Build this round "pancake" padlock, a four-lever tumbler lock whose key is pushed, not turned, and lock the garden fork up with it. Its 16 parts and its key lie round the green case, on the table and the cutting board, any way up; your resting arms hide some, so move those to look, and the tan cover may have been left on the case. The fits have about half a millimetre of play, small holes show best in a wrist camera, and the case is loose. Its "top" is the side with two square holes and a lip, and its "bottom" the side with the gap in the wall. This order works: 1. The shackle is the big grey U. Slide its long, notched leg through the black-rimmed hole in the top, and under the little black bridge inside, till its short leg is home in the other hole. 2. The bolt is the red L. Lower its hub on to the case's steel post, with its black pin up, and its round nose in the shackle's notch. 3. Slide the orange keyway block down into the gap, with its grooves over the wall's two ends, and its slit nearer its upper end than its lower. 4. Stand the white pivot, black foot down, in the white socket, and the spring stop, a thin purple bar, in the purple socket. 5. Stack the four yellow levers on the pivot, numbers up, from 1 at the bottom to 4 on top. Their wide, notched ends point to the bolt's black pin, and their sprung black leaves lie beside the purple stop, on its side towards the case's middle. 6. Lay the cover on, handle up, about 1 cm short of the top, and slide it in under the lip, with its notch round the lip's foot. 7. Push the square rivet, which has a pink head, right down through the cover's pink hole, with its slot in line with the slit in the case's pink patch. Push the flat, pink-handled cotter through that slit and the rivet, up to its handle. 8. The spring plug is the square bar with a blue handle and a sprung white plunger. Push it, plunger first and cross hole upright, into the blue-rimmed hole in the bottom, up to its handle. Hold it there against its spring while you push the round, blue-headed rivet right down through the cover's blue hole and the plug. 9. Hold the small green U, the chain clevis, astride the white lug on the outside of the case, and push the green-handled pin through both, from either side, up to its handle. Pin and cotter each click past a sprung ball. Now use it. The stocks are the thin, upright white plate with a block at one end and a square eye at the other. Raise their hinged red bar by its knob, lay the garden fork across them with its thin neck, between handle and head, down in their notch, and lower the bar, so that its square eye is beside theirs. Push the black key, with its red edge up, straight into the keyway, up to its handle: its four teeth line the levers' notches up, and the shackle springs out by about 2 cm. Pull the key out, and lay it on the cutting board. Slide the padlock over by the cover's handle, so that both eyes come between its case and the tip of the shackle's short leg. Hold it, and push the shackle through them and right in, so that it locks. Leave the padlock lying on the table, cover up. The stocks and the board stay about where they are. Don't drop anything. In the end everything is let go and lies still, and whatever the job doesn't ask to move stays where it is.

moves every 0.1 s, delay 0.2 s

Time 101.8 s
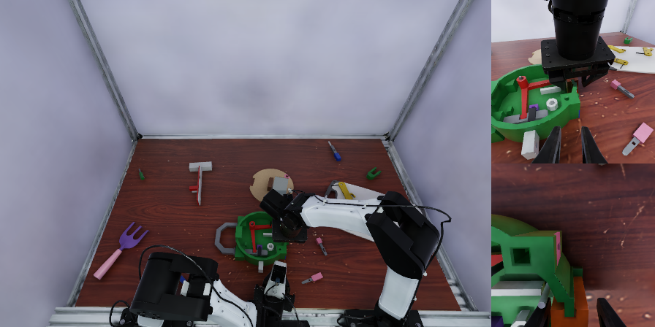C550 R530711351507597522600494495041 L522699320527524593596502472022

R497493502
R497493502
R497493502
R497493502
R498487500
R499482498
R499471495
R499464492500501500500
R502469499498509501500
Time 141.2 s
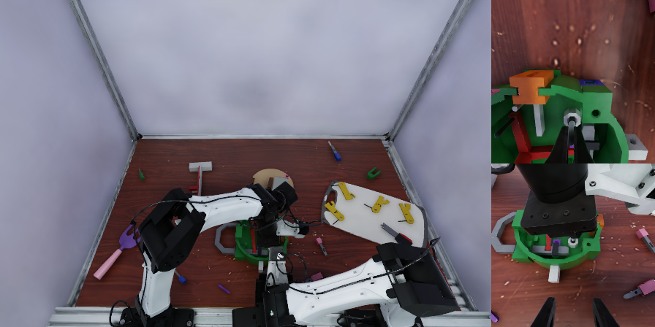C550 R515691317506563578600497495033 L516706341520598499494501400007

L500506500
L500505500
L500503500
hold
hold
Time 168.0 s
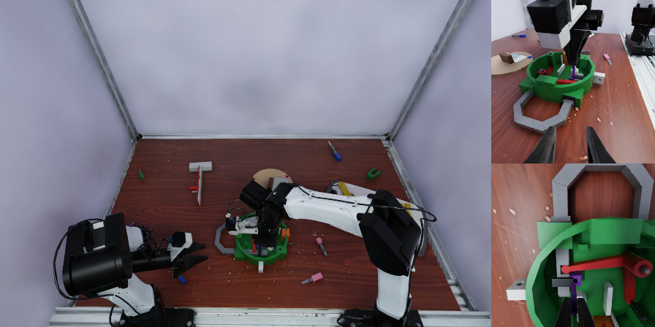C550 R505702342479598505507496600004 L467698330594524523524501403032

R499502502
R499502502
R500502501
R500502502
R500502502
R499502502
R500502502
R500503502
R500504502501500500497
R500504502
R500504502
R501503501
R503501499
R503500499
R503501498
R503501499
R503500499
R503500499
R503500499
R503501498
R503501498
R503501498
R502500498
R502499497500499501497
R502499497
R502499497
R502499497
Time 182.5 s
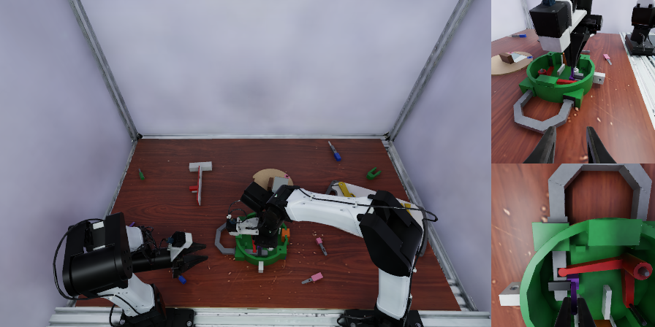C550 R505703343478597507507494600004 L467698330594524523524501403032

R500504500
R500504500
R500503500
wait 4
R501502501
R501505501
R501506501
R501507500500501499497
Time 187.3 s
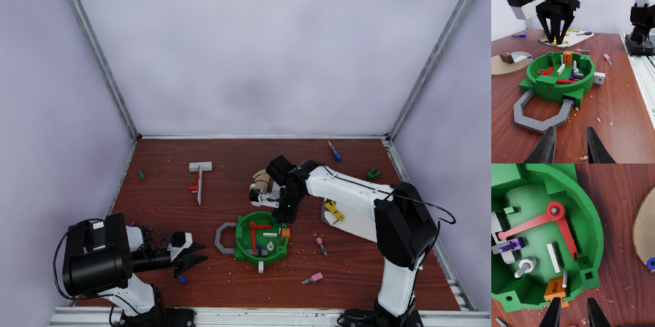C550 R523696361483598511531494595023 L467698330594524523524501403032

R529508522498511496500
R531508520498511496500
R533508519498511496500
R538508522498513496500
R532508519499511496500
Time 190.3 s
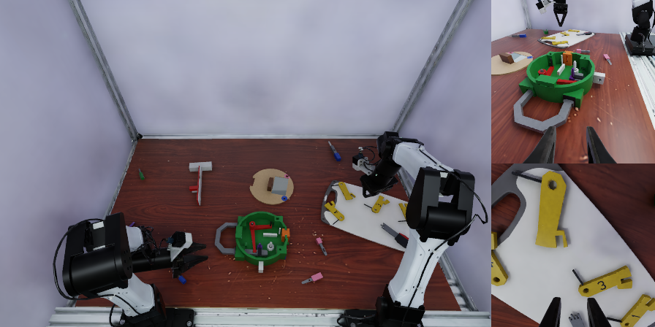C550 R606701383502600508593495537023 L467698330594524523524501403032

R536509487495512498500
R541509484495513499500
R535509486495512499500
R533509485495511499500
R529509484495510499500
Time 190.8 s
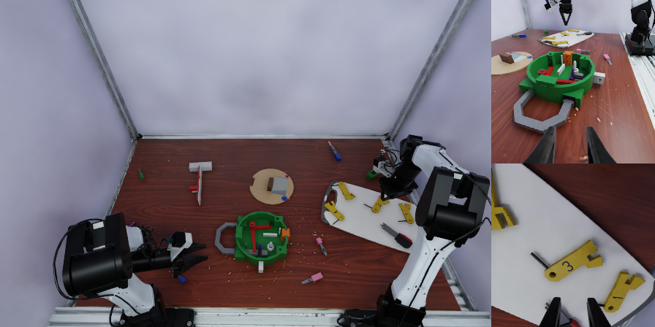C550 R622702379504600506598495522023 L467698330594524523524501403032

R528509484495510499500
R527509484495510499500
R523509487495509499500
R518508488495507499500
R514508490496506500500
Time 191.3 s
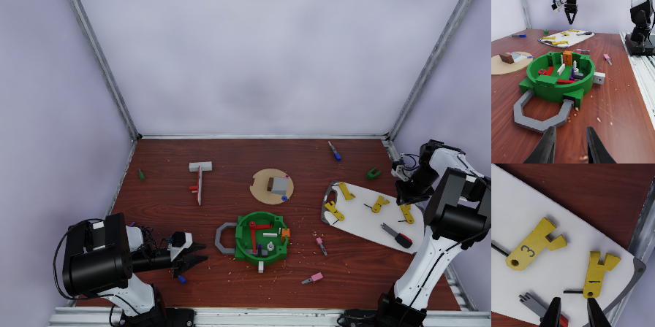C550 R632703375505600503599495511023 L467698330594524523524501403032

R512508490496506500500
R512508490496505500500
R511508490496505500500
R511508490496505500500
R511507490496505500500
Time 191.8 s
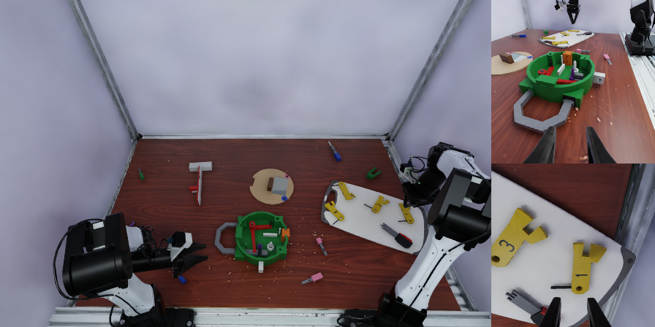C550 R636703373505600503600495506023 L467698330594524523524501403032

R508507492496504500500
R505507494496503500500
R503508495496502500500
R503508494496502500500
R503508494496502500500
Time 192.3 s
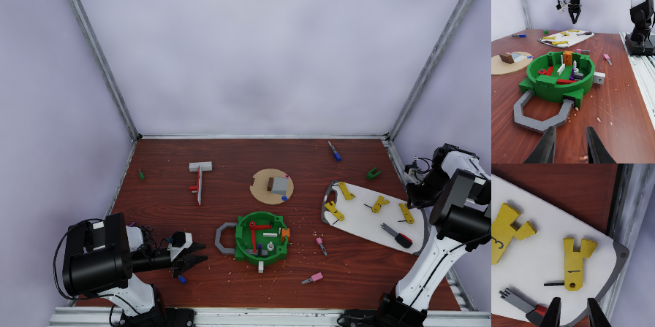C550 R638703372505600502600495504023 L467698330594524523524501403032

R503507495496502500500
R502506495496502500500
R502504496498502500500
R501501498
hold
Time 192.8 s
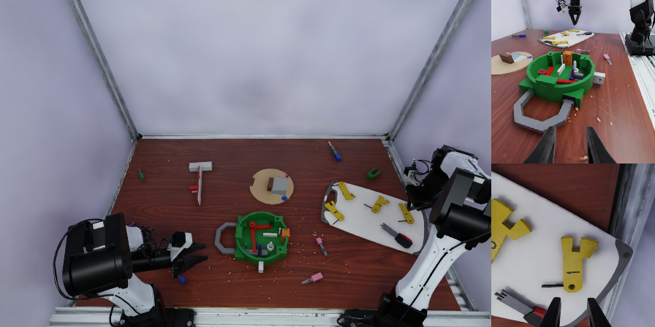C550 R638705371505600499600495503023 L467698330594524523524501403032

hold
hold
hold
R498507501500499500516
R497514503500499500516
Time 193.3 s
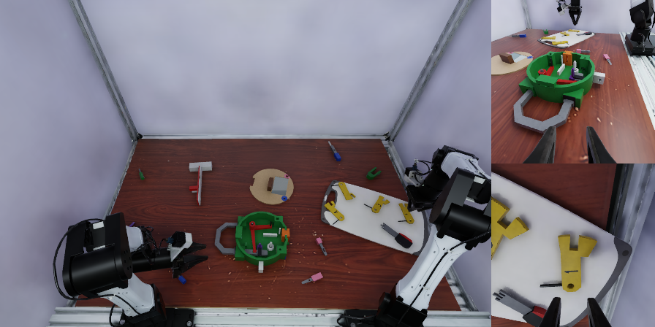C550 R639705370505600499600495502023 L467698330594524523524501403032

R497515503500499500508
R496518502
R497518501
R497517501
R497515502
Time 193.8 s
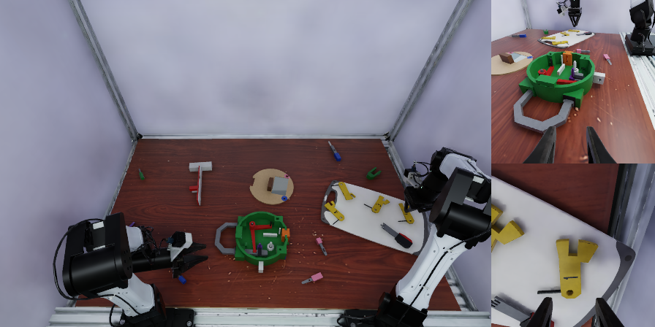C550 R639708371505600499600495502038 L467698330594524523524501403032

R497514502
R497514502
R497515501
R496516500
R496513500
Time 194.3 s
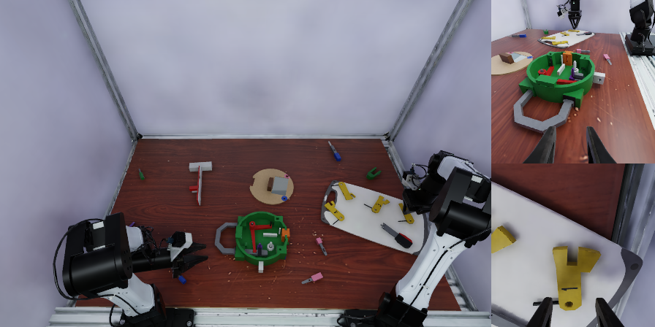C550 R639711371505600499600495502038 L467698330594524523524501403032

R496510501
R497507501
R497506501
R496506500
R496506500
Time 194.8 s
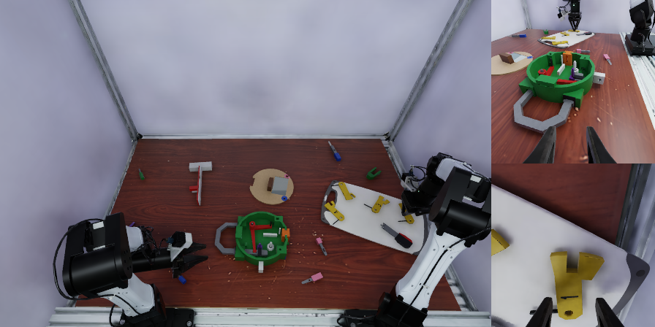C550 R639713371505600499600495502038 L467698330594524523524501403032

R496506500
R497504500
R498502501
hold
hold
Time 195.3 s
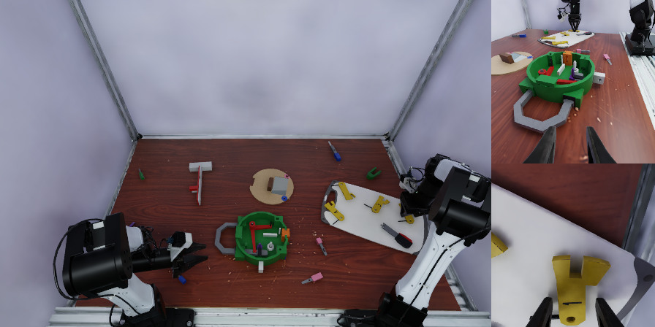C550 R639715371505600499600495502038 L467698330594524523524501403032

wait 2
R499500500500499500462
R499500500500499500462
R499500500500500500478
R500499500500500500478
R500499500500500500478
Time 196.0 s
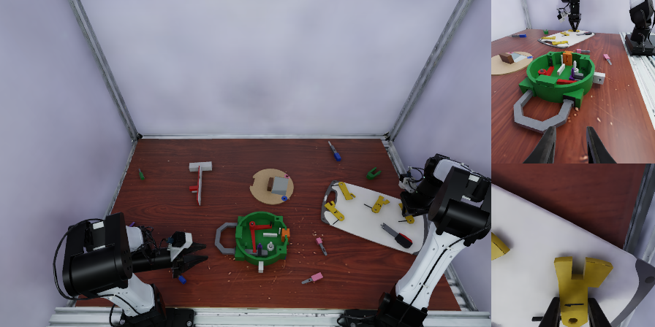C550 R638715371505600499600495503023 L467698330594524523524501403032

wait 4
R500488500
R499476500
R485463507502500499490
R472452515504501498490
R462452520506501497490
R460455520506502498490
R463463517506504498490
R478473510504505499490
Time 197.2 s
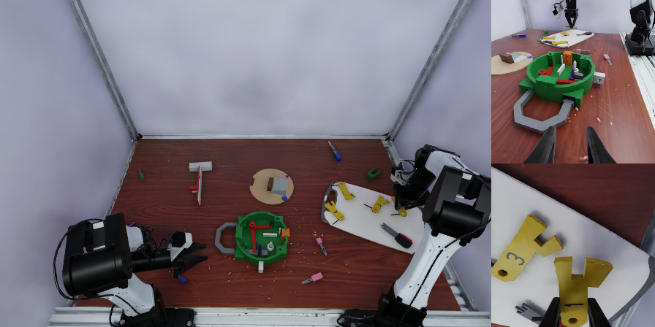C550 R626705376505600499600495506023 L467698330594524523524501403032

R476475509504506499490
R473473510505506499490
R465470513506505499490
R472471512507504499490
R473471511507504499490
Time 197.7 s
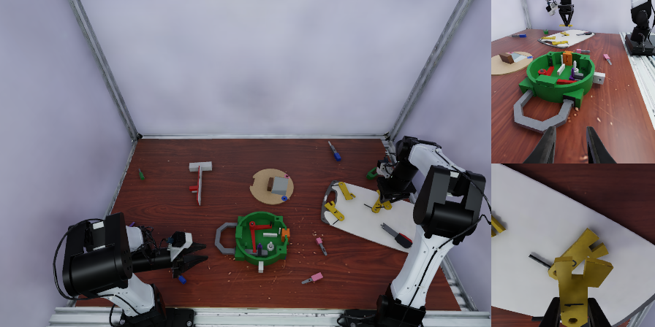C550 R613702379505600498600495504023 L467698330594524523524501403032

R472472509507505499490
R465472509507505500490
R472474509506504500490
R471474507506505500490
R470474506506506500490
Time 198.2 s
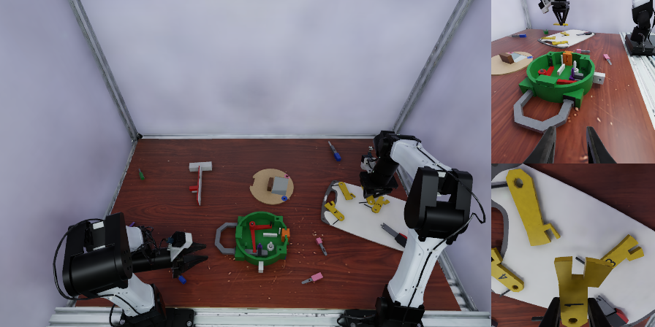C550 R599698381505600500600495504023 L467698330594524523524501403032

R463474504506505500490
R471475505507504500490
R471475504507504501490
R470476502507506501490
R464476501506506501490
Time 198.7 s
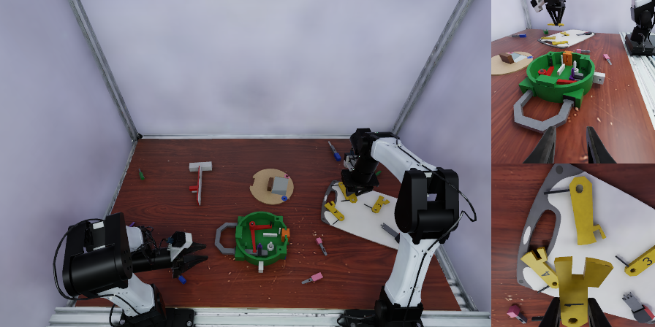C550 R585696382505600501600495503023 L467698330594524523524501403032

R470477501506504501490
R470478499505504501490
R470478498506505502490
R464477497506506502490
R471477499506504502490
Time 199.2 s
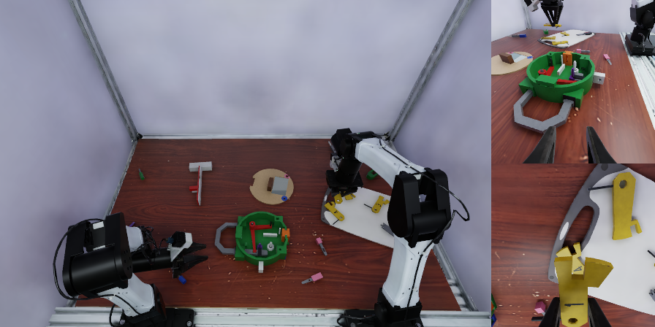C550 R572695380504600501600496501023 L467698330594524523524501403032

R471479497506505502490
R470480495505505502490
R464480492505505502490
R470480494505504502490
R471481493505505503490
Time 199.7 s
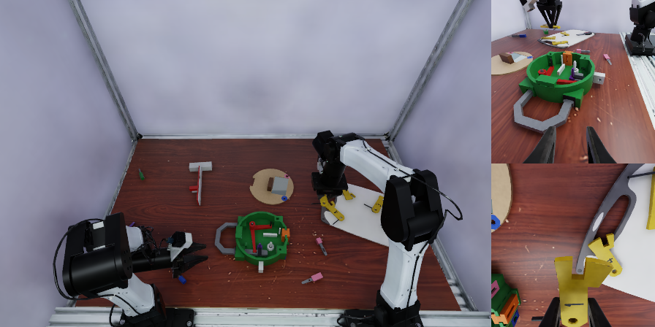C550 R558694376504600501600496500023 L467698330594524523524501403032

R470481492505506503490
R465482489505506503490
R471482492505504503490
R472484490504504503490
R472485488504505503490
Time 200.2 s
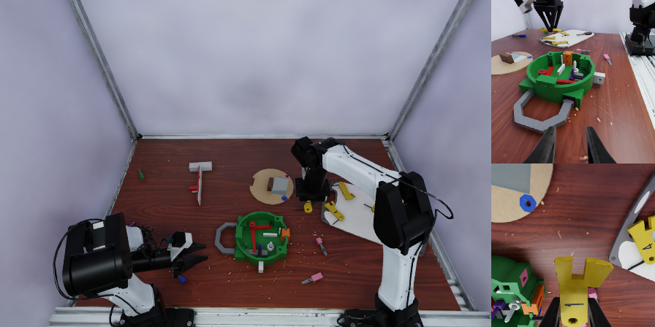C550 R544694370504600500600496500023 L467698330594524523524501403032

R467487484503505503490
R473487487503504503490
R474489486503505502490
R474492484502506502490
R470494480502506502490
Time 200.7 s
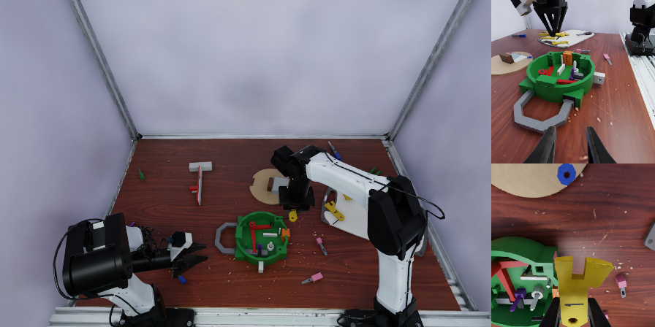C550 R533694363503600500600497498023 L467698330594524523524501403032

R476494484502504501490
R479499485501505501490
R483504487501505500490
R483507486500505500490
R483509486500504499490
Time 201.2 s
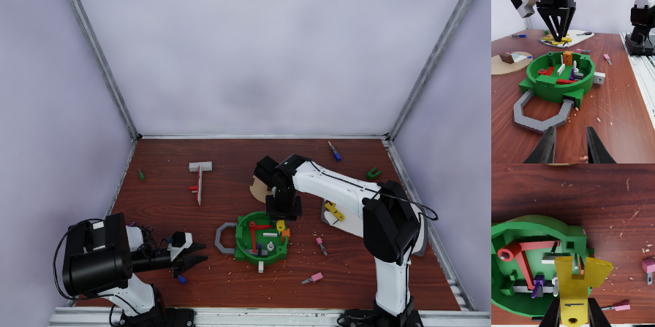C550 R523694355503600499600497496023 L467698330594524523524501403032

R487509490500504499490
R493511496500504499490
R497511499501503500490
R498512501
R497511501
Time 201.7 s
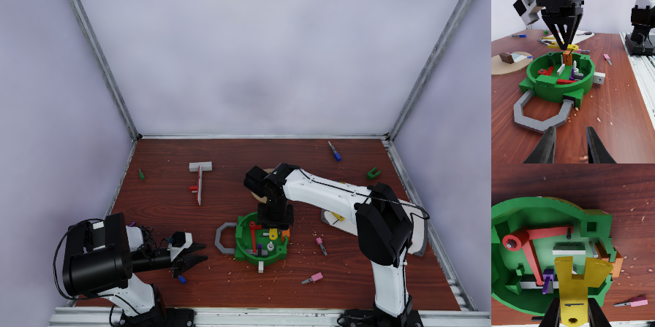C550 R518698349504600498600496494023 L467698330594524523524501403032

R496509502
R496509501501502500490
R497510501
R497508501
R498505502
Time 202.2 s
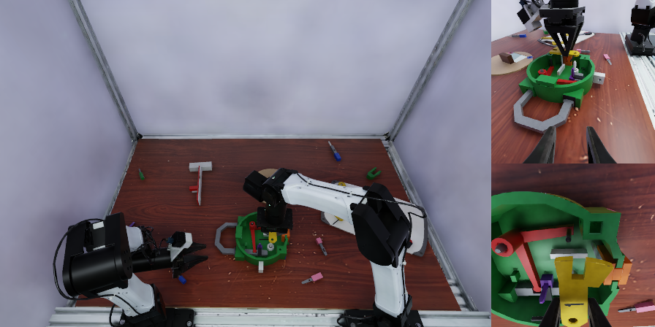C550 R517701349504600498600496494023 L467698330594524523524501403032

R499502503
R499501503
R499501502
R500501502
hold
hold
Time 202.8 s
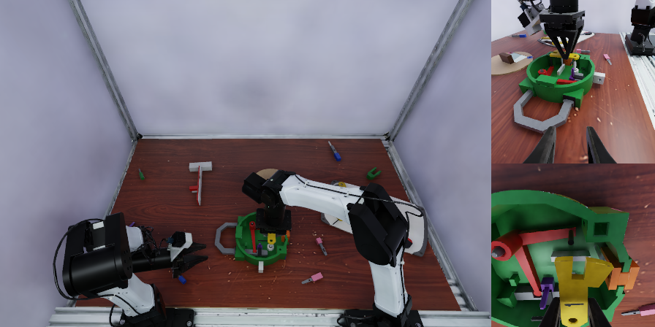C550 R517703349504600498600496493023 L467698330594524523524501403032

hold
hold
R501502500500500501490
R502504500500501502490
R502504500
R500502501
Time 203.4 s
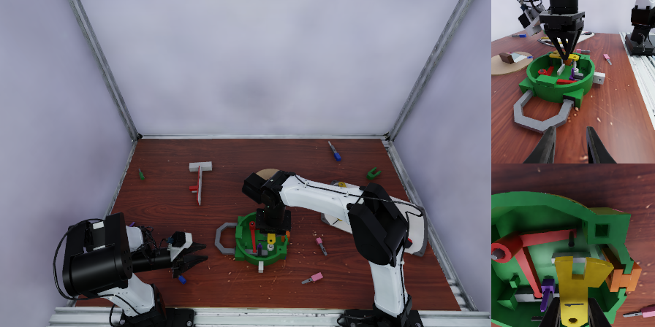C550 R517704348504600498600496492023 L467698330594524523524501403032

R498498503
R499498502
R499498502
R499498502
R499498502
R499498502
R499499501
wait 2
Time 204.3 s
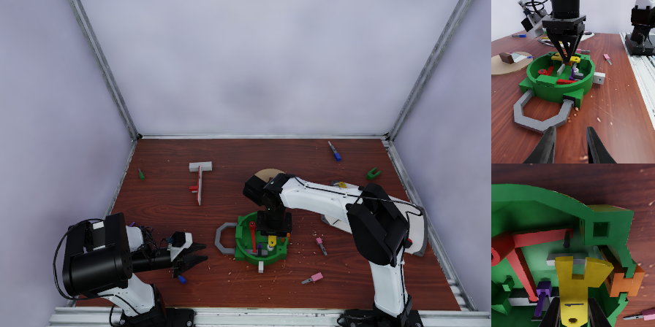C550 R517705348504600498600496492023 L467698330594524523524501403032

hold
hold
hold
hold
hold
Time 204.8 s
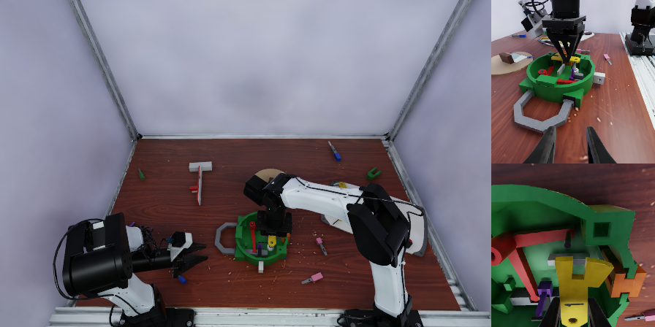C550 R517705348503600498600497492023 L467698330594524523524501403032

hold
R501498499
R502497499
R502497499
R502497500
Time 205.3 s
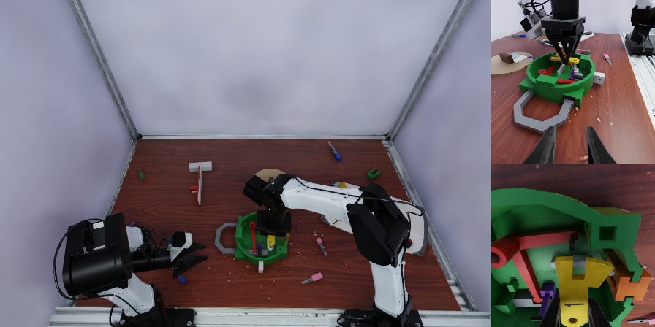C550 R517705348502600498600498492023 L467698330594524523524501403032

R502497500
R502497501
R501497501
R500497502
R500497502
R499497502
R499497502
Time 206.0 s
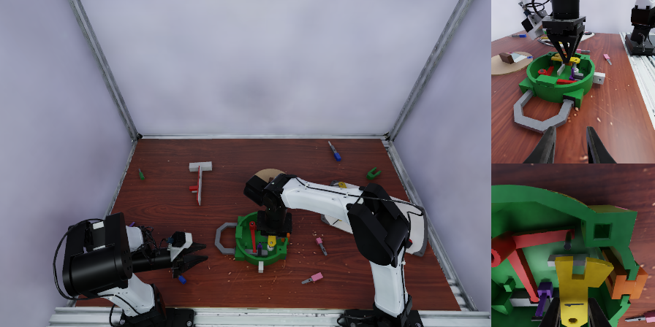C550 R517705348503600497600497492023 L467698330594524523524501403032

R499497502
R499497502
R499497502
R499498502
R499498501
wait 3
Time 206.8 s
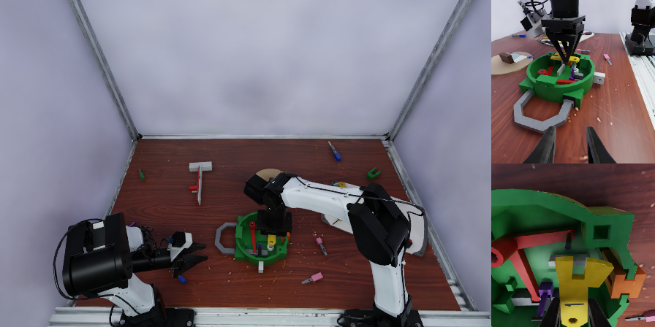C550 R517705349502600498600498491023 L467698330594524523524501403032

R500501501
R500503500
R500504500
R500506500
R500506500
R500506500
R501506500
R501506499
R501506499
R501506499
R502506499
R502505499
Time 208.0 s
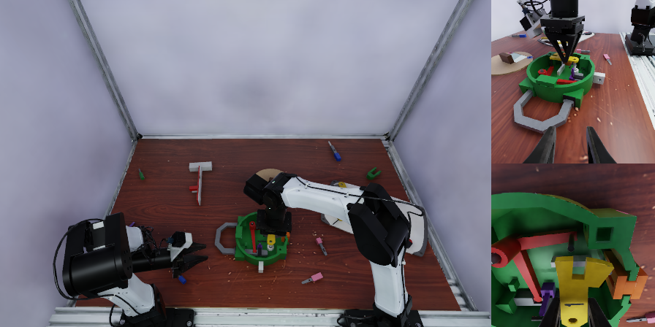C550 R517705349501600499600498491023 L467698330594524523524501403032

R502504499
R501502499
R501502499
hold
hold
